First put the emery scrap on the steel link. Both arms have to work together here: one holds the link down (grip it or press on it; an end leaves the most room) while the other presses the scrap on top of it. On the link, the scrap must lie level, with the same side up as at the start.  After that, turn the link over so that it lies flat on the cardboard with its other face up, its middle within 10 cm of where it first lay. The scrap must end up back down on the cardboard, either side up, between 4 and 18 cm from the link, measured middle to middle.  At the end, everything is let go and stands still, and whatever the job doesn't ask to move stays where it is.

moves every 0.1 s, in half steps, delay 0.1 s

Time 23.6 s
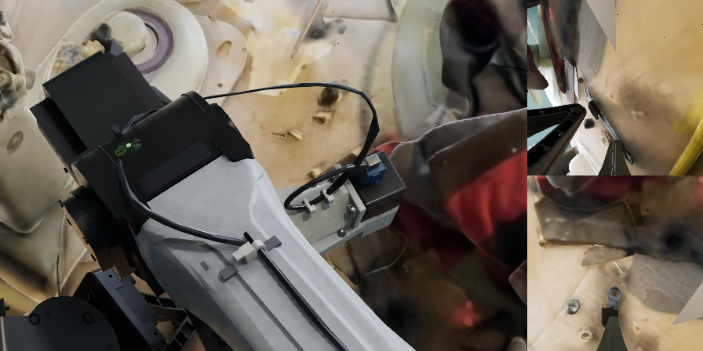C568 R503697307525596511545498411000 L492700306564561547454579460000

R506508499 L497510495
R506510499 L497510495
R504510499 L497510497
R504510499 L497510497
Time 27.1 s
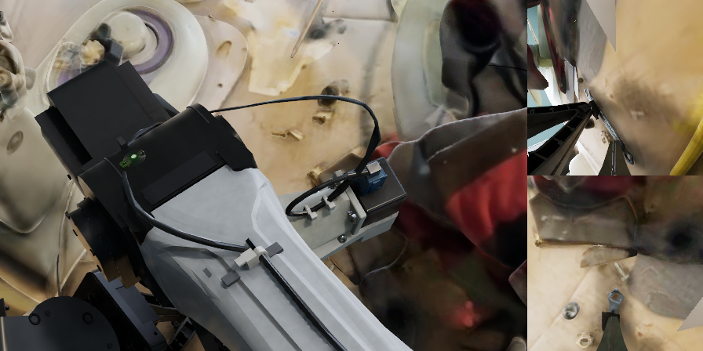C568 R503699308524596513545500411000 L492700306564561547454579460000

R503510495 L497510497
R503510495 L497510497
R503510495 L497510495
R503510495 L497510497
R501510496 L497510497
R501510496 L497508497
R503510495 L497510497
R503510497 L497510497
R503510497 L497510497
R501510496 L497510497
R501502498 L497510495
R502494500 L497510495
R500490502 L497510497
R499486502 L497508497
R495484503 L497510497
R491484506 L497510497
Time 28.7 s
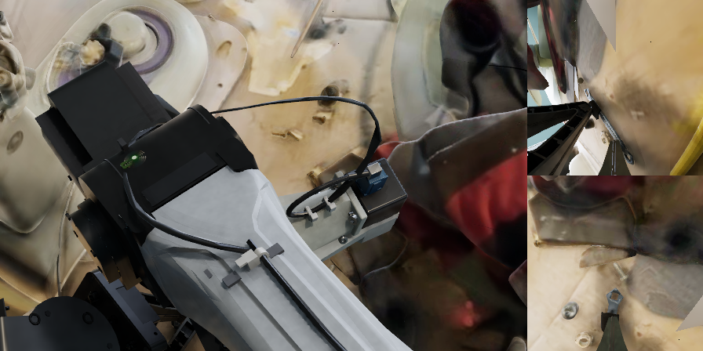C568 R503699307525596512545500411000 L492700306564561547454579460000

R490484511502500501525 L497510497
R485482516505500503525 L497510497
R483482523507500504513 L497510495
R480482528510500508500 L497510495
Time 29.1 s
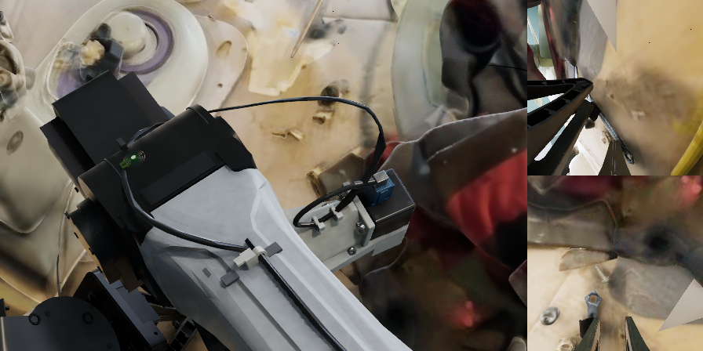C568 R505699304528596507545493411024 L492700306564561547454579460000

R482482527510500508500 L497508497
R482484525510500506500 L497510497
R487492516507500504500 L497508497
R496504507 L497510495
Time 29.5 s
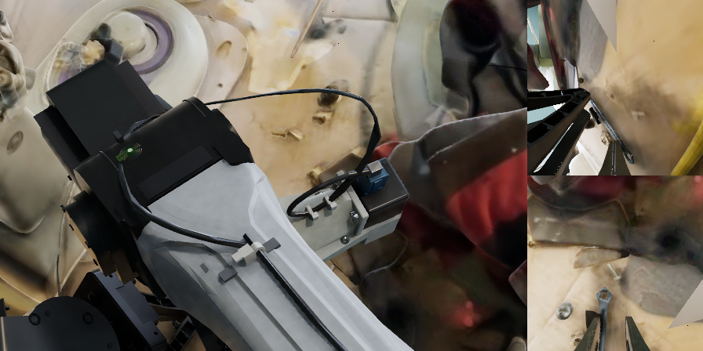C568 R503698307526596511545498411024 L492700306564561547454579460000

R500510500 L497510495
R503514495 L497508497
R506516490 L497510497
R508518490 L497508495
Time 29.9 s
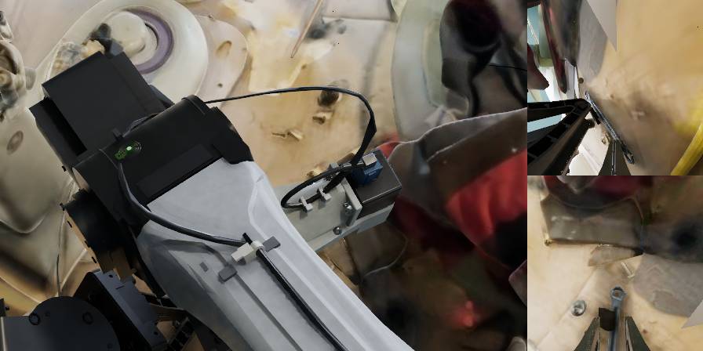C568 R502698309524596513545501411024 L492700306564561547454579460000

R509518487 L497508495
R509518487 L497508497
R507516488 L497508497
R507516488 L497508497
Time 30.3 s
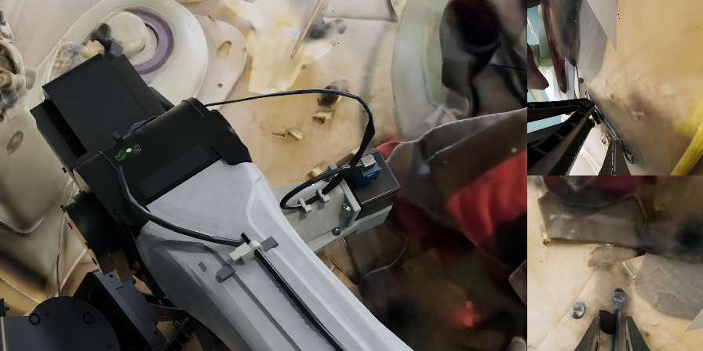C568 R502699309524596513545501411024 L492700306564561547454579460000

R507514488 L497508497
R507512488 L497508497
R507512488 L497508495
R507512488 L497508495
R507512488495500497495 L497508497
R508510490495500497495 L497508497
R507510488495500497494 L497508497
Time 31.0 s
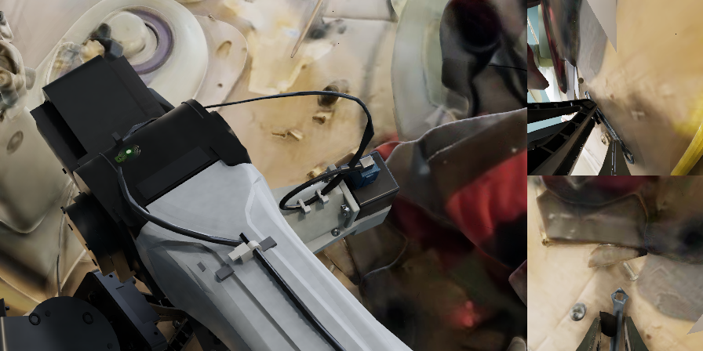C568 R501700309524596514545502411020 L492700306564561547454579460000

R507510488495500497494 L497508497
R507510488495500497494 L497508495
R509510485493500498494 L497508495
R509510485493500498495 L497508497
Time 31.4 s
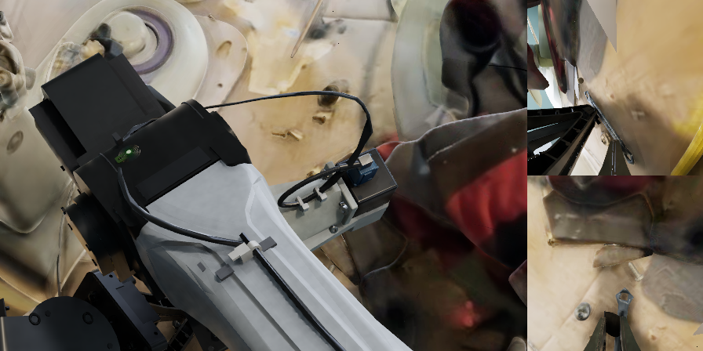C568 R501700310523596515545503411014 L492700306564561547454579460000

R508510483493500498495 L497508497
R508510483493500498495 L497508495
R508510483493500496507 L497508495
R508510483493500496500 L497508497
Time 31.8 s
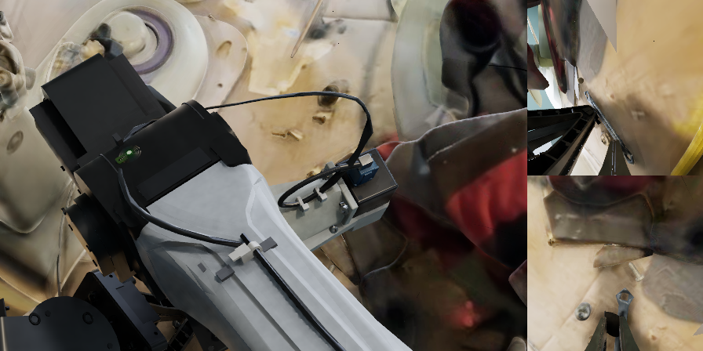C568 R501700310523596515545503411013 L492700306564561547454579460000

R509510485493500498500 L497508497
R509506485493500498500 L497508495
R509502485493500498500 L497508497
R507500488493500498500 L497510497
R507496488493500498500 L497508495
R506490490 L497508495
R504486491496500499500 L497508497
R504480493 L497508497
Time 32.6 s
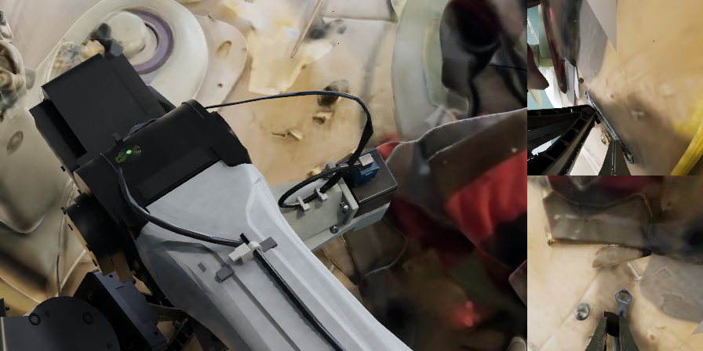C568 R501700310524596515545503411012 L492700306564561547454579460000

R504474493 L497508495
R502474493 L497508495
R503476495498500500507 L497508497
R501476496 L497508497
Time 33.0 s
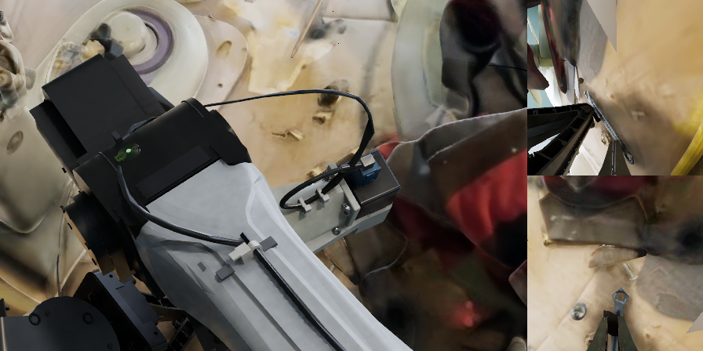C568 R502699309524596514545501411011 L492700306564561547454579460000

R501476496 L497508497
R500476498 L497508497
R500476498 L497508497
R498480500500500502507 L497510497
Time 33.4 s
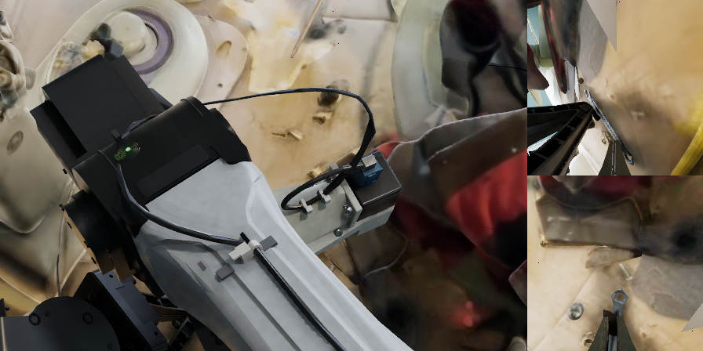C568 R502699308525596512545499411009 L492700306564561547454579460000

R495482505 L497508497
R490482511505500505507 L497508497
R490482511505500505500 L497508497
R500500500500500500507 L497508497
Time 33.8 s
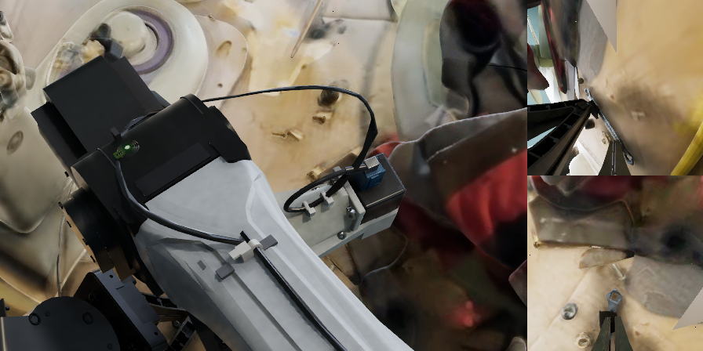C568 R503698308526596511545498411005 L492700306564561547454579460000

R500500500 L497508497
R500500500500500500507 L497508497
L497508497
R499502502500500500507 L497508497
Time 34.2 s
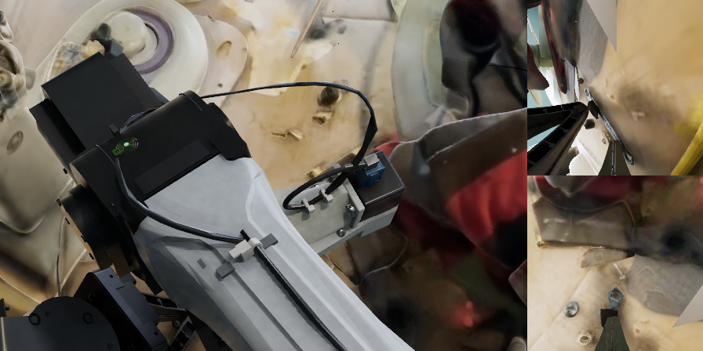C568 R503698307526596511545498411001 L492700306564561547454579460000

L497508497
R499502502500500502507 L497508497
L497508497
L497508497
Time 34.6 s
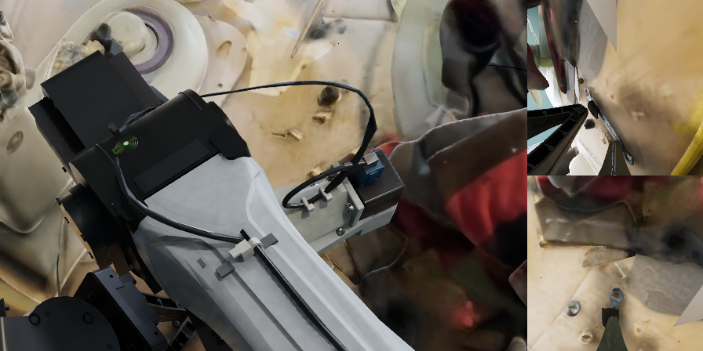C568 R503698308526596511545498411000 L492700306564561547454579460000

R500504498500500500533 L497508497
R500504500500500500533 L497508497
R502502500500500498516 L497508497
R501502498 L497508497
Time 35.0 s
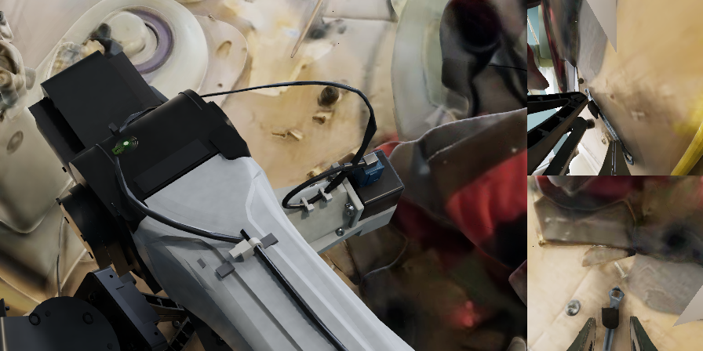C568 R503698308526596511545498411032 L492700306564561547454579460000

L497508497
L497508497
R502502500502508500500 L497508497
R502502500502516500500 L497508497
R500500500502520500500 L497508497
R500500500502522501500 L497508497
R501512498500516500500 L497508497
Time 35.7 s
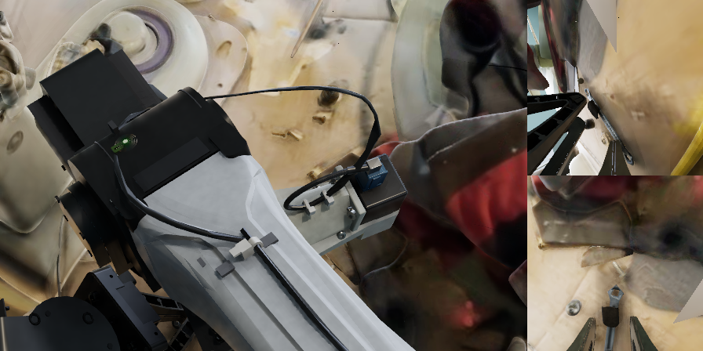C568 R502696308526596511540500408032 L492700306564561547454579460000

R506522490498510499500 L497508497
R506526490498506499500 L497508497
R506528490496506499500 L497508497
R506528490495506497500 L497508497
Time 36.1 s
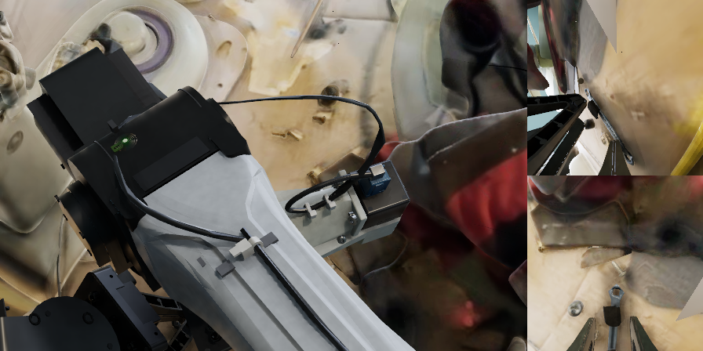C568 R502697308526596511537501407032 L492700306564561547454579460000

R504528491495504497500 L497508497
R504530493495504497500 L497508497
R506534490495504497500 L497508497
R507536488495504495500 L497508497
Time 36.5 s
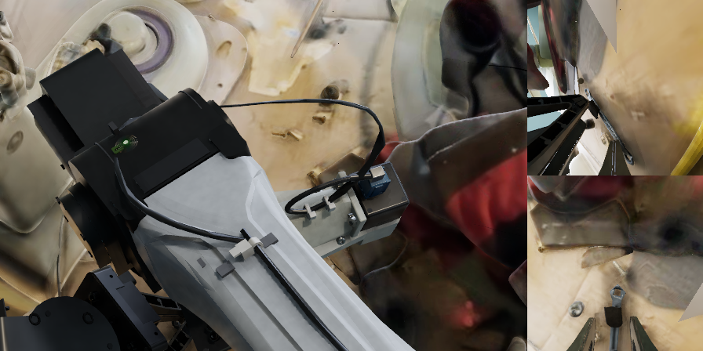C568 R502697308525596512537502407032 L492700306564561547454579460000

R509538485493504496500 L497508497
R509536485493504496500 L497508497
R509536485493504496500 L497508497
R509534485492504494500 L497508497
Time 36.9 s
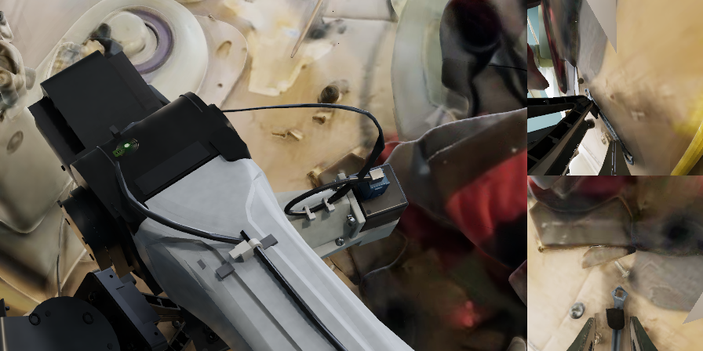C568 R502698308525596512536503407032 L492700306564561547454579460000

R509532485492504494500 L497508497
R509532485493502496500 L497508497
R507530488493502496500 L497508497
R507526488493502496500 L497508497
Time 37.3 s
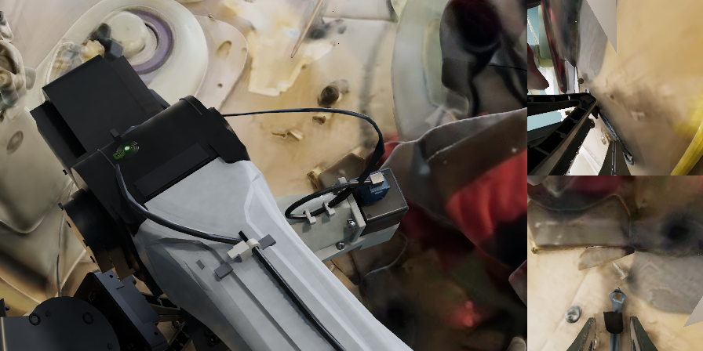C568 R502700308526596511536501407032 L492700306564561547454579460000

R504516491 L497508497
R502514493 L497508497
R503514495 L497508497
R503514495 L497508497
R502514493 L497508497
R503514495 L497508497
R503514495 L497508497
R502514493 L497508497
R503514495 L497508497
R503514495 L497508497
R502514493 L497508497
R503514495498502499495 L497508497
R502514493498502499495 L497508497
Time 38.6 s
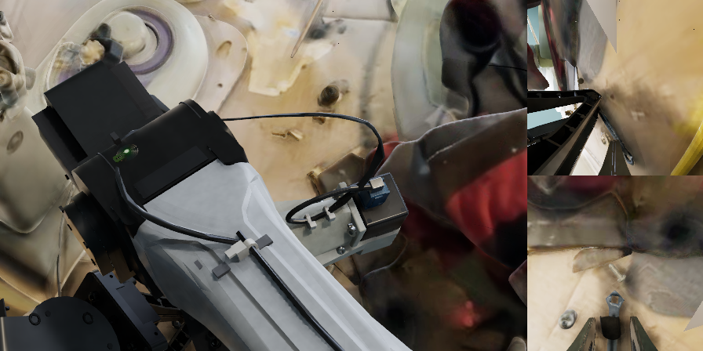C568 R503701308526596510536501407032 L492700306564561547454579460000

R502514493495500497494 L497508497
R502512493496500499494 L497508497
R501512496498500499494 L497508497
R501512496496500499494 L497508497
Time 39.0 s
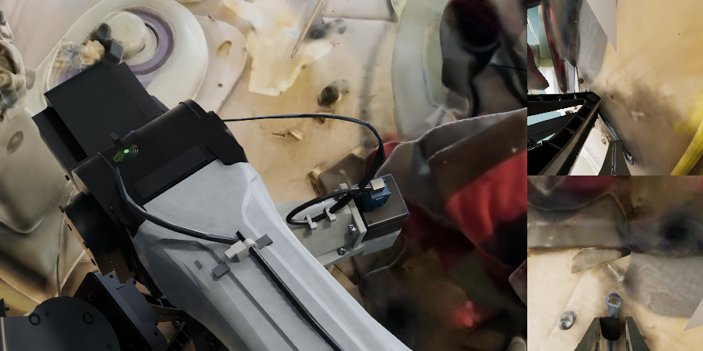C568 R503701308526596510535500406023 L492700306564561547454579460000

R502512493496500499494 L497508497
R501512496496500499494 L497508497
R500512494496500499494 L497508497
R500512494496500499494 L497508497
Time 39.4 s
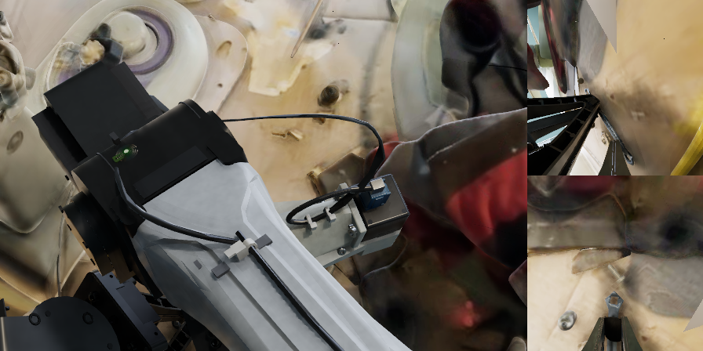C568 R503701308526596511535501406016 L492700306564561547454579460000

R499512496498500500494 L497508497
R499512496498500500495 L497508497
R502512493496500499507 L497508497
R502512493 L497508497
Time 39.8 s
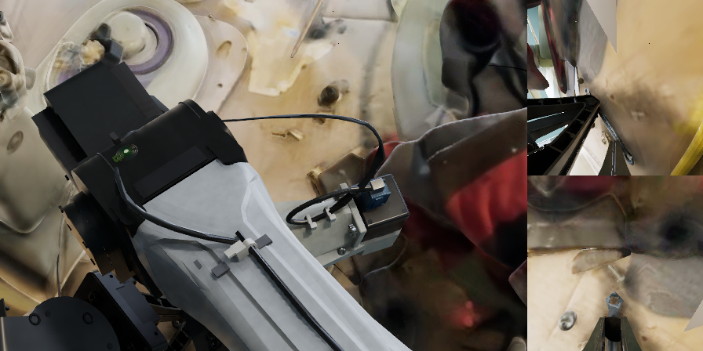C568 R503701308526596511535501406015 L492700306564561547454579460000

R502512493 L497508497
R502512493 L497508497
R502512493 L497508497
R502512493 L497508497
R500512494 L497508497
R502512493 L497508497
R500512494 L497508497
R500512494 L497508497
R500512494 L497508497
R500512494 L497508497
R500512494 L497508497
R500512494 L497508497
R502512493 L497508497
R500512494 L497508497
R500508494 L497508497
R501504496 L497508497
R500502498 L497508497
R498500500 L497508497
R497496503 L497508497
R497494503 L497508497
R497490503 L497508497
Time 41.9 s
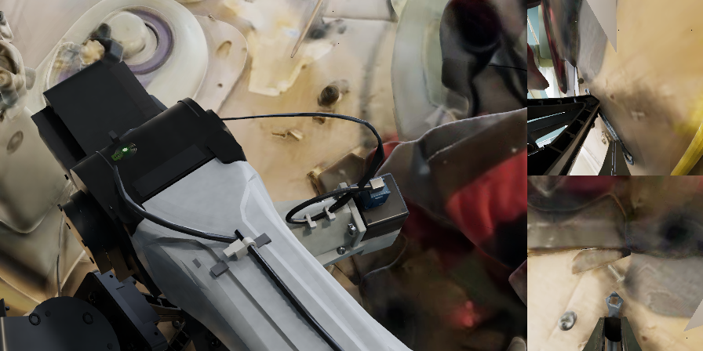C568 R503701308527596510535500406015 L492700306564561547454579460000

R495486505500500502500 L497508497
R495480505 L497508497
R493474506503500503500 L497508497
R492468508 L497508497
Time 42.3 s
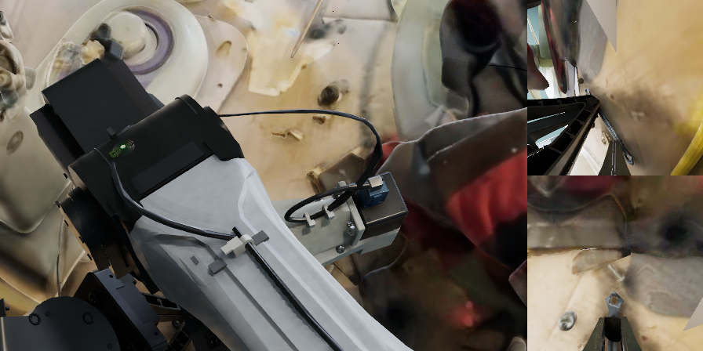C568 R503701308527596510535499406015 L492700306564561547454579460000

R492462508503500505500 L497508497
R492456508503498505500 L497508497
R493452506 L497508497
R492452510505498505500 L497508497
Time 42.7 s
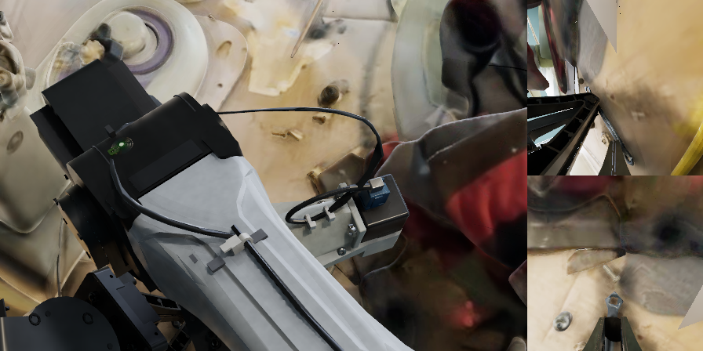C568 R503700307528596507535497406015 L492700306564561547454579460000

R491454513507498504500 L497510497
R492454517508498506500 L495508497
R490456519510498506500 L495508497
R490456519510498506500 L497508497
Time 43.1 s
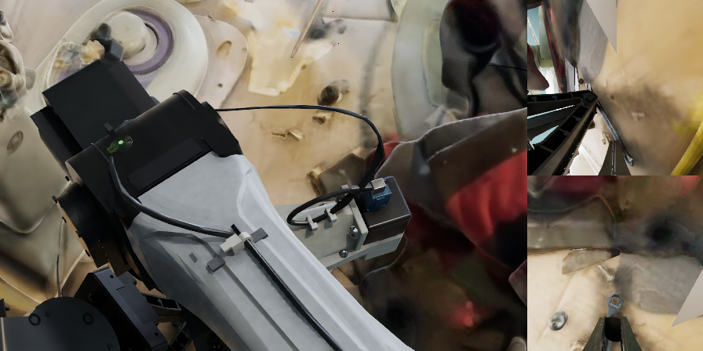C568 R504700306529596506535495406015 L492700306564561547454579460000

R490458519510498506500 L495508497
R490462517510498506500 L495508497
R495468512507500504500 L495510497
R496474509507500502500 L497508497
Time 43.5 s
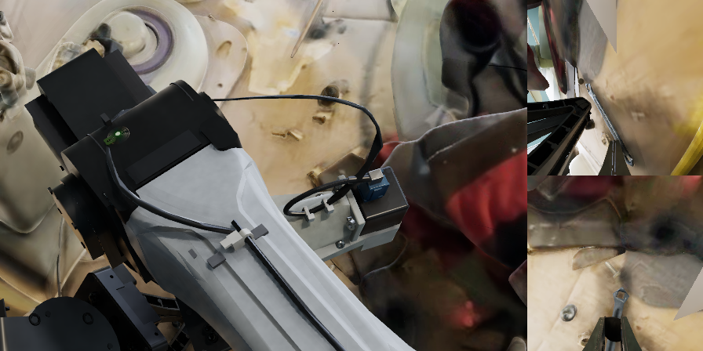C568 R503698307527596507535497406015 L492700306564561547454579460000

R498478507505500503500 L497508497
R499480504 L497508497
R499482504 L497508497
R499486504 L497508497
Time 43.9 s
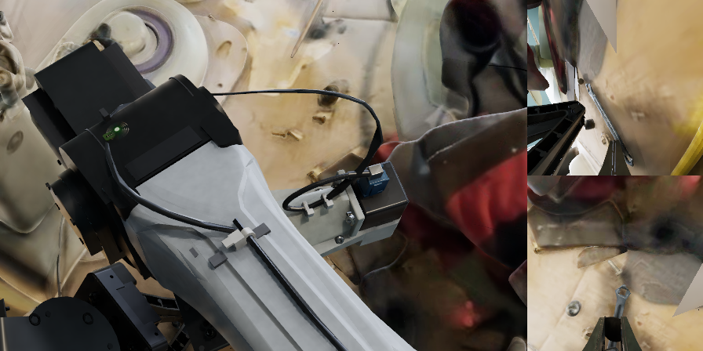C568 R502696307527596508535498406015 L492700306564561547454579460000

R499494502 L497508497
L497508497
L497508497
L497508497
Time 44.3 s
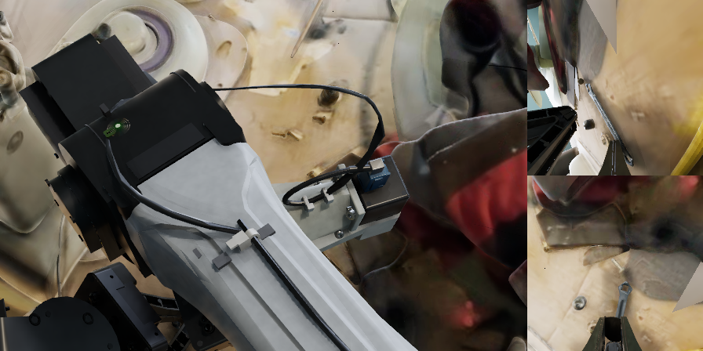C568 R502695308526596509535500406015 L492700305564561547454579460000

L497508497
R501502506500494500500 L497508497
R503502512500488500500 L497508497
R503502522500478500500 L497508497
R502502532500472500500 L497508497
R507502546500464500500 L497508497
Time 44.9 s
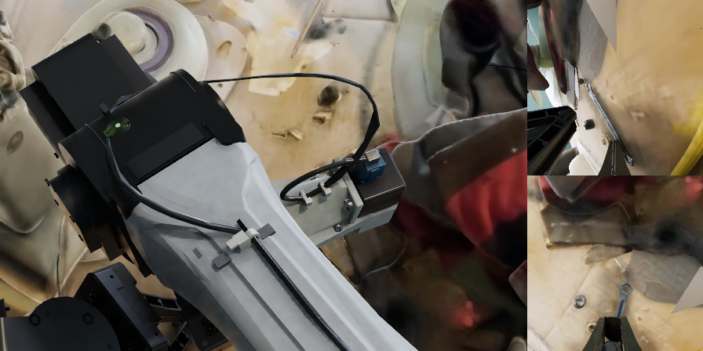C568 R502694309525596510543498410015 L492700305564561547454579460000

R510506557501458498500 L497508497
R514516556499452496500 L497508497
R516524554496450493500 L497508497
R516532547494454491500 L497508497
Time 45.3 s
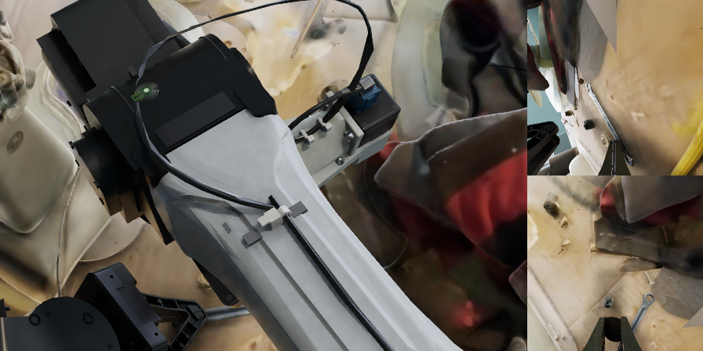C568 R502690317520596518558503419015 L492700305564561547454579460000

R515540544492458492500 L497508497
R513552534492466492500 L497508497
R511560526492472494500 L497508497
R509564510492482494500 L500500500
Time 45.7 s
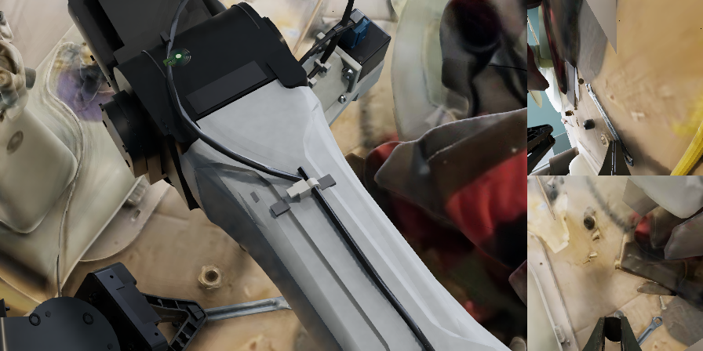C568 R503690324518596523574502433015 L492700305564561547454579460000

R510566498490488494500 L502490501498502500500
R514572488488494495500 L507482502
R515574486486498495500 L509472502499502496500
R514566488488500495500 L513462503502502491500
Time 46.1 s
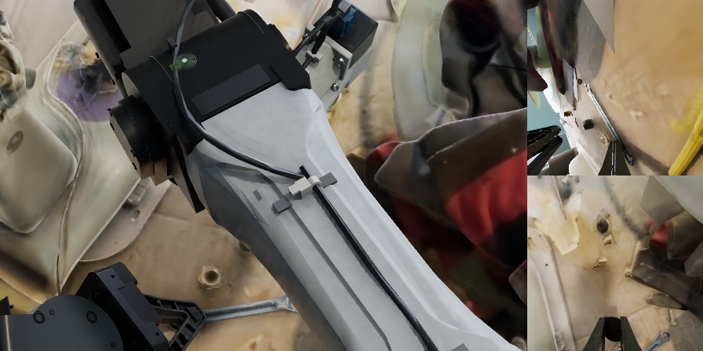C568 R503693325517596524577503437015 L492700305563563546452578459000

R510564491488500495500 L518452506503502489500
R512566491488500495500 L521442509505500486500
R512568489488500495500 L524432513506498484500
R512566491488500495500 L524432513507498486500
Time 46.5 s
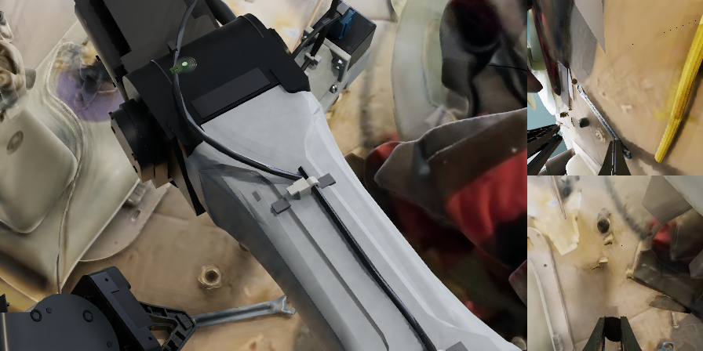C568 R503693326516595525578504437015 L490700304562566543449575458000

R514566488486502495500 L523432517507496486500
R514564488486502495500 L530430519508496483500
R512562489486502495500 L536430522509496479500
R512560489488502495514 L541430523511496477500
